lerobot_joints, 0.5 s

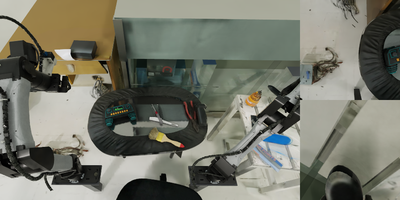R joints -49 134 148 -94 0 101, 309 -665 194, 12 -13 -98, -49 86 -18, 37. L joints 13 77 99 -85 6 12, 271 355 312, 46 -1 -89, -1 -100 0, 93. Camera -163 -11 872, 56 -1 -83, 0 -100 1
{"right_j1.pos": -49.0, "right_j2.pos": 133.7, "right_j3.pos": 147.7, "right_j4.pos": -93.6, "right_j5.pos": -0.3, "right_j6.pos": 101.2, "right_grip.pos": 39, "left_j1.pos": 13.0, "left_j2.pos": 77.1, "left_j3.pos": 98.6, "left_j4.pos": -84.9, "left_j5.pos": 6.2, "left_j6.pos": 12.1, "left_grip.pos": 100}

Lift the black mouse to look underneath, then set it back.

{"right_j1.pos": -49.2, "right_j2.pos": 129.9, "right_j3.pos": 141.1, "right_j4.pos": -91.6, "right_j5.pos": -0.5, "right_j6.pos": 100.4, "right_grip.pos": 35, "left_j1.pos": 13.0, "left_j2.pos": 77.1, "left_j3.pos": 98.6, "left_j4.pos": -84.9, "left_j5.pos": 6.2, "left_j6.pos": 12.1, "left_grip.pos": 100}
